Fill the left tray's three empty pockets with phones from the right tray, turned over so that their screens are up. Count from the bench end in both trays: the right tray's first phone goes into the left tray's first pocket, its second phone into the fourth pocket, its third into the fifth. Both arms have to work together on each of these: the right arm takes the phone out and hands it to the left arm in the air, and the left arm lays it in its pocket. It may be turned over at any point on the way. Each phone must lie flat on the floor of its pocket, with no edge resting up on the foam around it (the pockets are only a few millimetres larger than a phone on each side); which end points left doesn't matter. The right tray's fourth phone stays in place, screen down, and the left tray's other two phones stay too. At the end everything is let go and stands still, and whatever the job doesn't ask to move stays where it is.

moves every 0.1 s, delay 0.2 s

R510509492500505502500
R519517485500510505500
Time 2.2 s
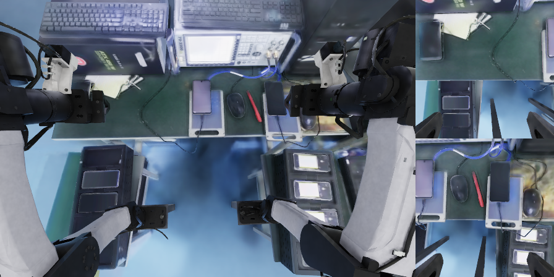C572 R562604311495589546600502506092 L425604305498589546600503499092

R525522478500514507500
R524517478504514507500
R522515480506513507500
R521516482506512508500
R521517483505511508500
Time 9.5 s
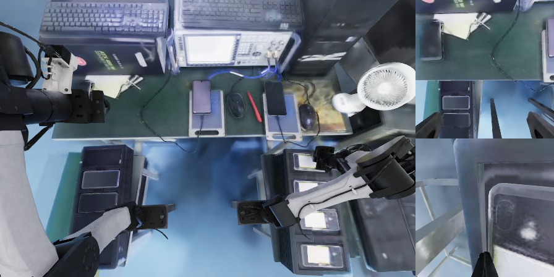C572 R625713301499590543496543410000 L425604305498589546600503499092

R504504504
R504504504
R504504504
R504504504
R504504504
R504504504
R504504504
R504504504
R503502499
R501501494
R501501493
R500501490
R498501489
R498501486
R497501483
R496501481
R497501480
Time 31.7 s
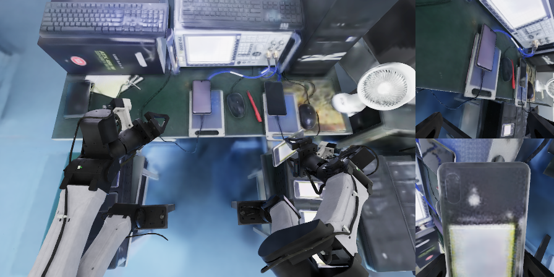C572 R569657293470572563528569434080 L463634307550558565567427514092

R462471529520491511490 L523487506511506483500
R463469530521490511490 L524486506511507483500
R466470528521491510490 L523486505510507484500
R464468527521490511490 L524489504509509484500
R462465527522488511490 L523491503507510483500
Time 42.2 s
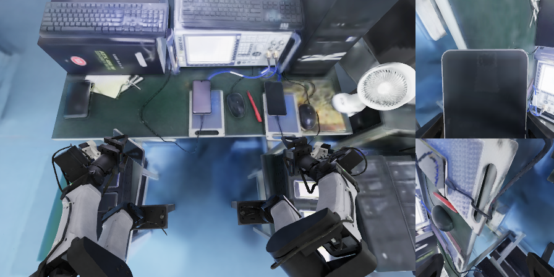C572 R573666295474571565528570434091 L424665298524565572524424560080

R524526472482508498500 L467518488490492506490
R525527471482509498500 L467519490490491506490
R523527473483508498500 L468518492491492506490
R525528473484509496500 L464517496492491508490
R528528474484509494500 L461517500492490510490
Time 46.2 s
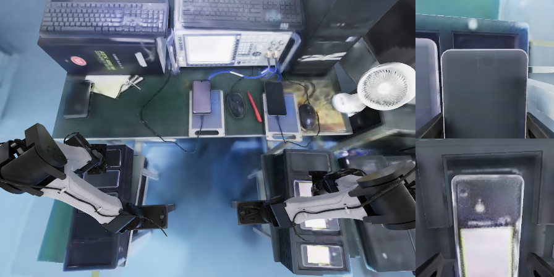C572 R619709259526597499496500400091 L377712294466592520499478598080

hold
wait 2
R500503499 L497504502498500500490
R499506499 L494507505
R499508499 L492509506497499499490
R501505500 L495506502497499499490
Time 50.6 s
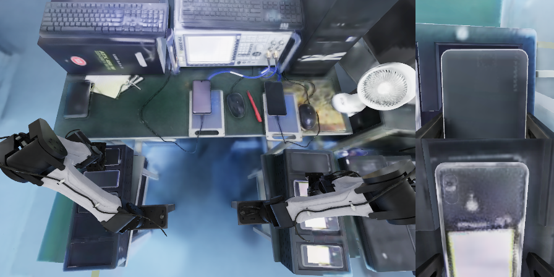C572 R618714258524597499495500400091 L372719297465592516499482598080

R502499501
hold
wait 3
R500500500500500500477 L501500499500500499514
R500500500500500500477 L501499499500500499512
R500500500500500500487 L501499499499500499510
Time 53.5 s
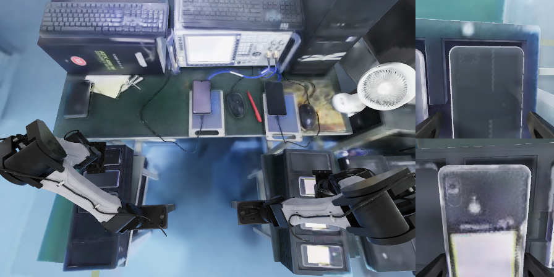C572 R616698262524597507498507400080 L373718295468593515498483599091

R468466516512489510490 L496484488
R471469515511490509490 L496484488
R469465518514489509490 L509471491505504500500
R467461522516487510490 L523458494508508497500
R463455526519485510490 L531443505514512494500
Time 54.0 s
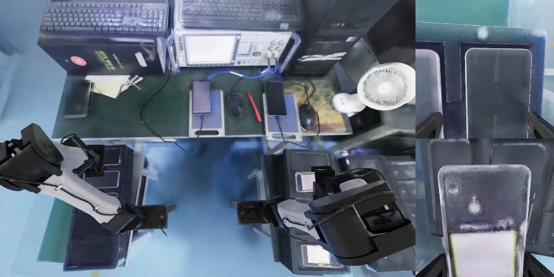C572 R607686267515596522506521402080 L374716291468593516497482598091

R461452529520485510490 L531437514518515493500
R457451530521484510490 L537444514519517490500
R453451532521484511490 L546453509518518487500
R450453533522483512490 L553460507517519485500
R448454533522484512490 L555460508517520484500
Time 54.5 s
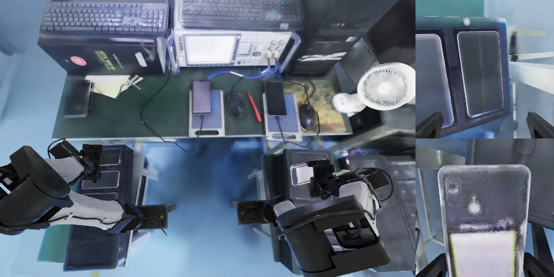C572 R595673275502591542516541410080 L383696291475590536508465593091

R451458531521485511490 L554462510516519485500
R454461530520486511490 L552463510515518486500
R462466526517489510490 L547470508513516487500
R463469525517491510490 L548471508512516488500
R463470526517491510490 L549471509513516488500
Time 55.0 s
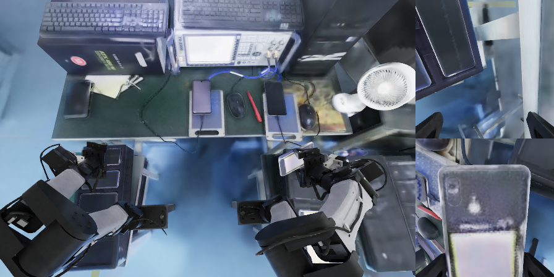C572 R579662285483580558526560424080 L399682293495583556519446582091

R464471525516492510490 L547470510513515489500
R462475524516491512490 L549470511514515489500
R463477524516492512490 L550470512514515488500
R466478524517492510490 L549472511513514488500
R466476525518491509490 L549472512513514487500
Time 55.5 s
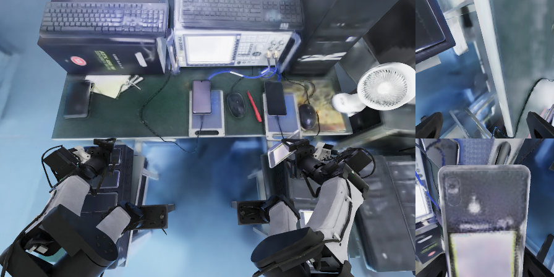C572 R566656293468570564528572436080 L412673296512573567525433570091

R466474526518490509490 L550472513513514487500
R467474525518491509490 L548473512513513487500
R466473525518490509490 L547471514514513488500
R465471524519489509490 L545468517516513488500
R468471523518489508490 L541469517515512489500
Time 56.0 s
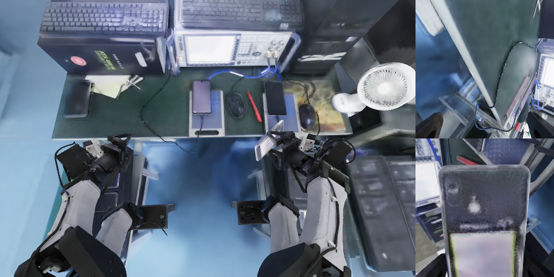C572 R553654299454558567526581448080 L429666299532562571526422557091

R466469522519488508490 L541467517516513489500
R464468520519487509490 L542466517517514489500
R466470517518488508490 L538466515516514490500
R465469514518488509490 L540465514516515490500
R464470512518487509490 L542464513516515489500
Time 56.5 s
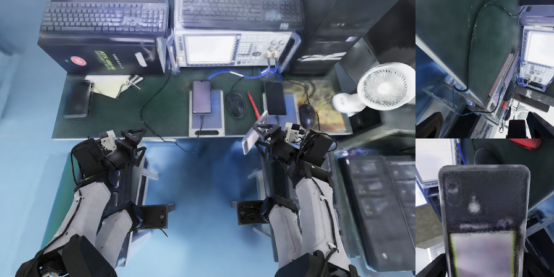C572 R540650305440545566525589461080 L444660303550549572524413543091

R466471510517487508490 L540468509514515490500
R465471506517487509490 L541467507514515490500
R464470502518486509490 L542464508515515490500
R465471499518486509490 L542465506514515490500
R464471496518486509490 L543464505515516490500
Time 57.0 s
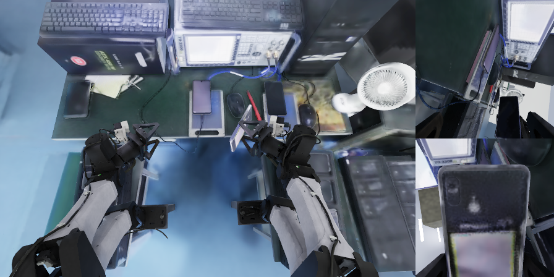C572 R527647307428533561521594473080 L458653307565534568520406528091

R464470494518486510490 L543462504516516490500
R465470493518486509490 L543464503516515491500
R466471493518486510490 L543464503516516490500
R469470494518486510490 L540464504515516490500
R472471494517486510490 L536464504515516490500
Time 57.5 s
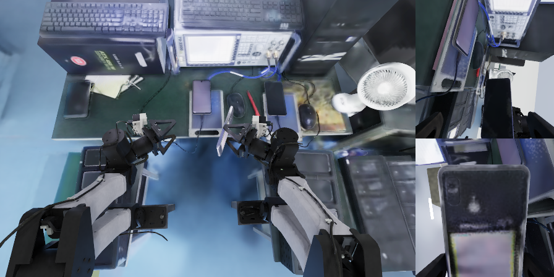C572 R513646304417521551514597483080 L473648308579521558514402516091

R480470496516490509490 L527462505515512492500
R482470497516491508490 L524463504514511493500
R482472497515492507490 L523468502512510493500
R482476497513492506490 L524474502510510494500
R484477498512493506490 L522477501509510494500
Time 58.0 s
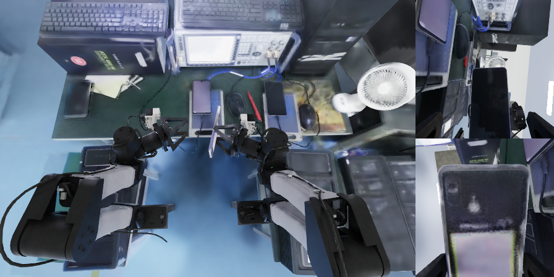C572 R505645303410512542508599489080 L483644309587511548508401508091

R487476500513494506490 L520476501509509495500
R487476501513494506490 L518476501509508495500
R488475502513495505490 L518477501508508495500
R487474502513495505490 L518479501507508495500
R488473503513495505490 L516480501507507496500
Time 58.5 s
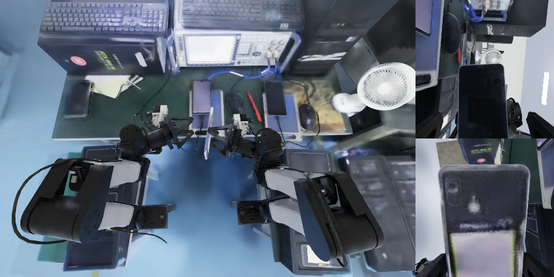C572 R500645301407508537505599490080 L488642309590507542505400505091

R491475504512496505490 L513480500507506496500
R494476505512497504490 L510481499507505497500
R495476504512498504490 L509483500507505497500
R495476503512498504490 L509483500506505498500
R496477503511498503490 L509483500506504498500
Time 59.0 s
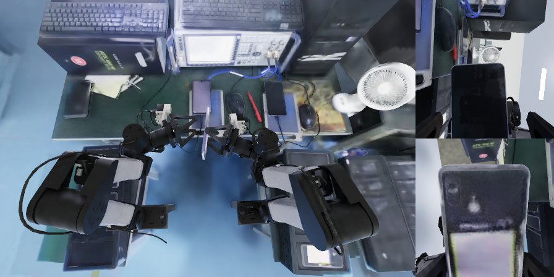C572 R498644301406506534503600491080 L490641309592504540503400504091

R496478503511498503490 L507485499505503498500
R497481503510498503490 L504489498504502498500
R497485501508498502490 L502492499503501499500
R498490499505499501490 L501494500
R499496499 L500496500
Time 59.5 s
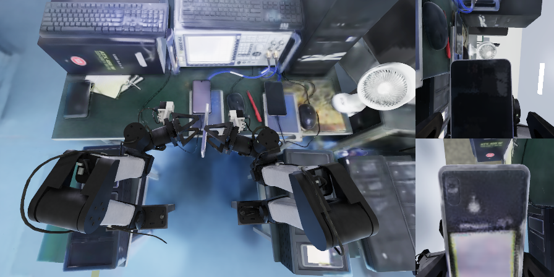C572 R497640302406502533501600498080 L492639309593501536501400500091

L500498500
L500498500
hold
hold
hold
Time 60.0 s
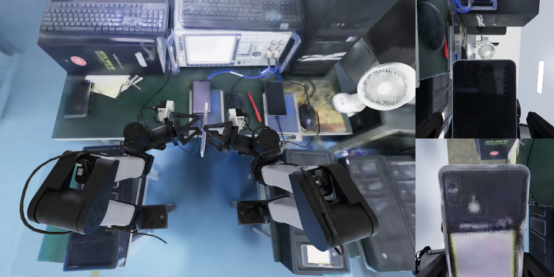C572 R497639302405500532500600500080 L493637309593500536501400499091

hold
R501502501
R501502501
R501502501 L504501499499501500500
R501502500 L508501497
R501502500 L510501497499502500500
R501502500 L507502499
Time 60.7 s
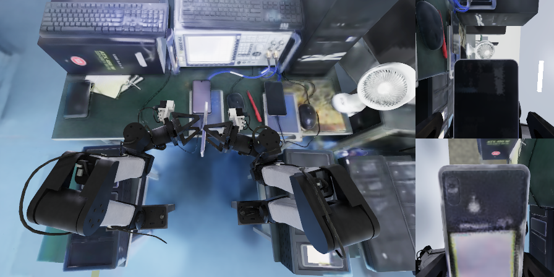C572 R497638302405500532500600501080 L493637308594500535501400498091

R501503501 L505502501
R501503501 L505503502
R500502500 L507503502
L506503503
L503503504499497500500
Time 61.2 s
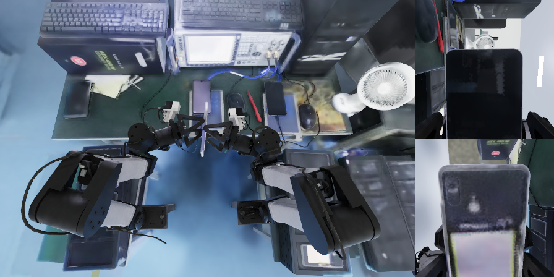C572 R497638302405500532500600501080 L497637306595500531500400498091

L500503505499497500500
L500503504
L500503504
L500503504
L499503504
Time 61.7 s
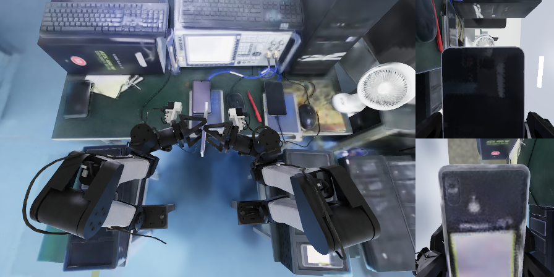C572 R497638302405500532500600501080 L499637306595500532500400498091

L499503503
L499503503
L499503502
L500503502
L500503501
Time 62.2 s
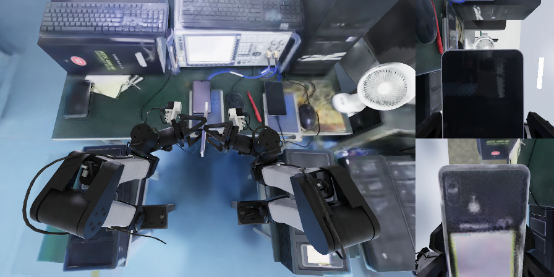C572 R497638302405500532500600501080 L498637307594500533500400498091

L500502501
hold
hold
hold
L500500500499500500476
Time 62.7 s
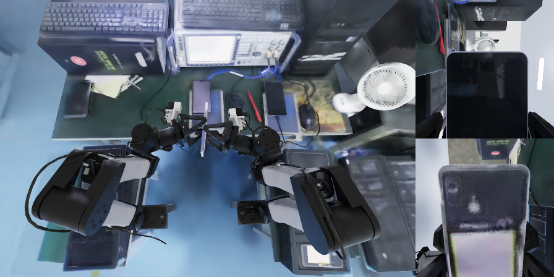C572 R497638302405500532500600501080 L498637307594500533501400499091

L500500500499500500476
L500500500499500500487
L500501499499500500488
L500501499499500500488
L500501500499500500488
R500501500500500500514
R500501500500500500512
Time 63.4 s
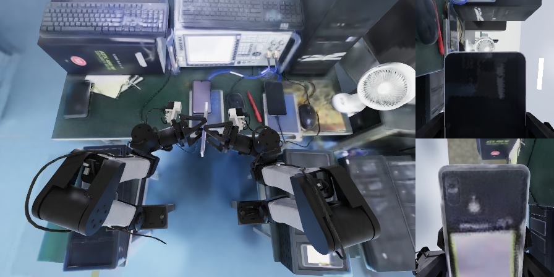C572 R497638302405500532501600501080 L498637307594500533500400498080

R500501500500500500510
hold
hold
hold
R514503500499504497500 L485500499500495503490
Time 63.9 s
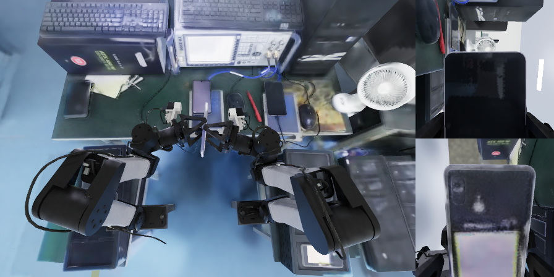C572 R497638302405500532500600502091 L498638307594500533500400500080

R529504501498509495500 L470501499500490506490
R534504500497511494500 L464501497500488507490
R535509504495511492500 L457504496500485508490
R533520506489509490500 L457513495497485510490
R531526507486509490500 L459519493495486510490
R530526508485507491500 L459522493494487510490
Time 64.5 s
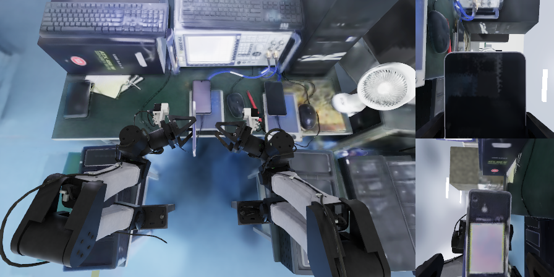C572 R508636304411503546506600504091 L488637307589506545505400502080

R530522510487506491500 L459525491493488510490
R533520511487506491500 L458527489492489510490
R533520506488506492500 L458528487492490510490
R532522500487506492500 L460529484491491510490
R531523496486506493500 L463530481490493509490
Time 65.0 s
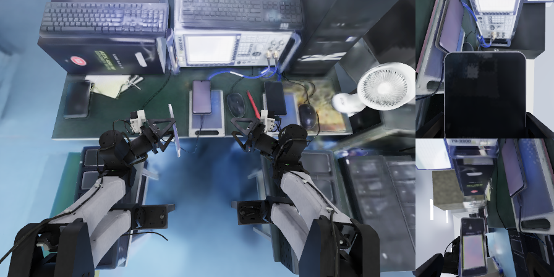C572 R522645310421521558517598488091 L470642308576518562515402511080

R531521490486506493500 L466529477490494509490
R531520486487507493500 L467528476490495508490
R531520483486507493500 L469524476491495508490
R530518479486508493500 L469521477492495507490
R531514477487508492500 L469515479493495508490
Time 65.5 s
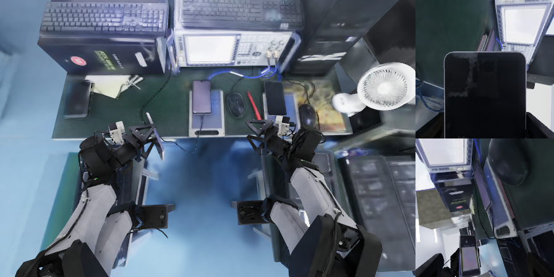C572 R537654309432537564524593472091 L452653305559536572523407528080

R531513474488508492500 L468511481495495508490
R530511471487507493500 L468508482495496509490
R529510469486507493500 L468510480493496509490
R527509467486506494500 L468512480492495508490
R526508466485505494500 L469514478490495507490
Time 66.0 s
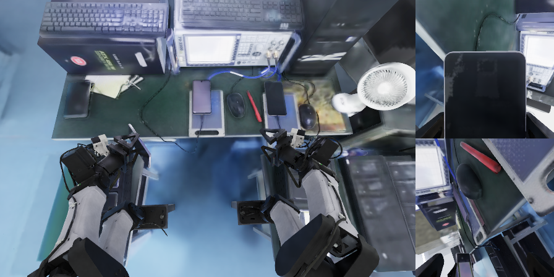C572 R552661302447552567528585456091 L435661299543550575527414543080

R525507465485504495500 L469514477490495507490
R524506466484504496500 L469512478490496507490
R523507465484504497500 L469512477490496507490
R522506464483504497500 L470512477490496506490
R522505464483504498500 L470513476490496506490
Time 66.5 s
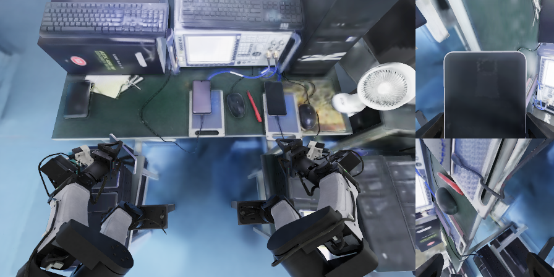C572 R567664293463566565531575442091 L419667292526565572529424558080

R521506464483504498500 L471513476490496506490
R520508464484504498500 L471514476489496506490
R519509465484504498500 L471514476489496506490
R518512465485505498500 L472516475489495506490
R517514465485506498500 L472517473490495506490
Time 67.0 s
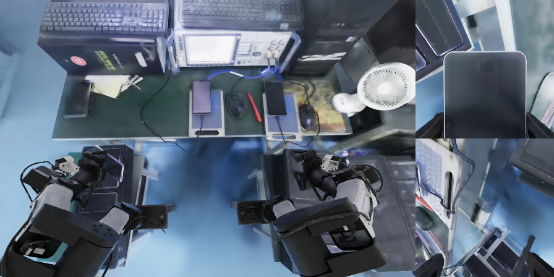C572 R581668282477579556531561427091 L403673284511577563530437572080

R517516465486506498500 L471518474490495507490
R518519466487507497500 L470519474491494508490
R518522467488507496500 L469519474491494509490
R516524467488507496500 L470520473491494510490
R514526467488507497500 L474522470490493510490
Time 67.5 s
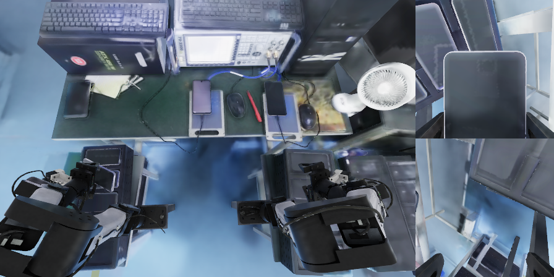C572 R591674270489588545527547416091 L392682273499586551525451583080

R515526467488508496500 L478523467489493509490
R516526467488508496500 L483525465489493508490
R516525467488509495500 L490529461488493507490
R517525467488509495500 L494529460488493507490
R518525467488509495500 L495528460488493507490
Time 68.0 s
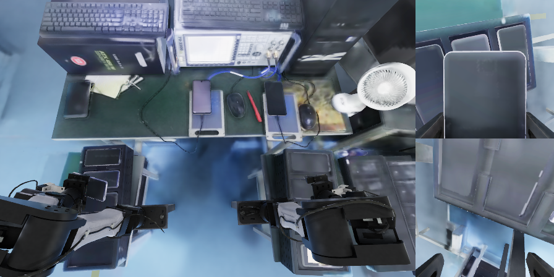C572 R599684258501594534520533408091 L380690262482591537519466592080

R519525466488509495500 L495526459488493508490
R520525466488509494500 L495525458488493508490
R519524466488509494500 L496524458488494508490
R520524466488508494500 L496524458488494507490
R520525466488508495500 L496523459488495507490
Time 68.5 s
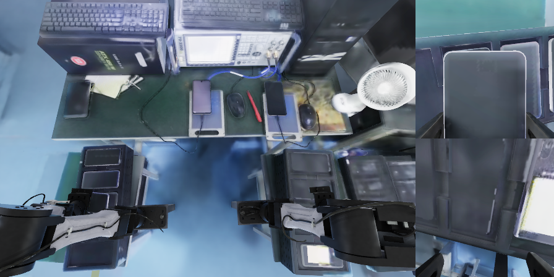C572 R607694246513597521511520403091 L377701246472594520509482598080

R519524468489508495500 L496521462488495506490
R513517476491506496500 L498515472490498505490
R513512478493505497500 L500511476493499505490
R511511480494504498500 L502510479495500504490
R508512481495504500500 L505511479496500502490
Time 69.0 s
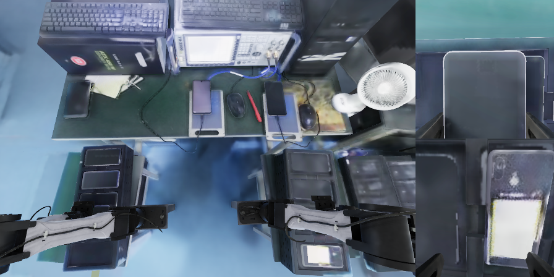C572 R615703236522597508503508400091 L374710233465593506501494600080

R508510483496503500500 L507510483496500501490
R510506485497502499500 L507508487497501501490
R509505487497502499500 L506506489497501501490
R507505488497502500500 L507506490
R505506489497502501500 L508506491
